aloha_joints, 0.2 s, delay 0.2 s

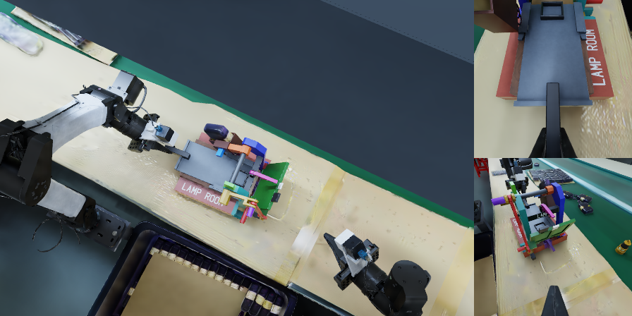R joints 27 49 33 -15 -35 -19, 208 -170 205, 37 83 -41, 91 -41 0, 0. L joints 2 91 48 -45 47 87, 255 272 69, 5 -72 -69, -100 -8 0, 14. Camera 64 -26 1053, 24 12 -96, 45 -89 0
[0.035, 1.584, 0.832, -0.779, 0.817, 1.511, 0.15, 0.472, 0.853, 0.584, -0.259, -0.602, -0.327, 0.00]

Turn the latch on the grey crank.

[0.041, 1.593, 0.854, -0.809, 0.789, 1.523, 0.00, 0.472, 0.853, 0.584, -0.259, -0.602, -0.327, 0.00]
